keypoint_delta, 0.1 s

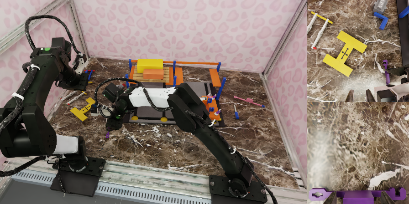R -200 726 518, -50 87 3, 4 -1 100, 52. L -293 538 567, 7 91 42, 99 0 -16, 16. Camera 746, 0 74 67, 100 0 0

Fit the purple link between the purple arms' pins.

R500500500502500540498500461 L500500500496500501505500500
